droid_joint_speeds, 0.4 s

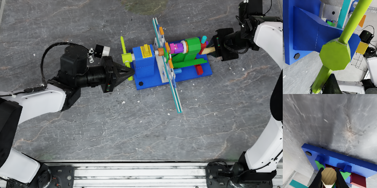R joints -1 114 79 -40 -24 76, 424 -248 51, 23 40 -89, -92 -20 -33, 20. L joints -25 97 36 31 45 -80, 313 31 113, 27 -90 -33, 30 -25 92, 0. Camera 3 6 815, 32 -1 -95, -1 -100 1

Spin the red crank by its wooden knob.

[0.00, 0.00, 0.00, -0.01, 0.00, 0.00, 0.83, 0.01, -0.03, 0.00, -0.03, 0.00, 0.00, 1.00]
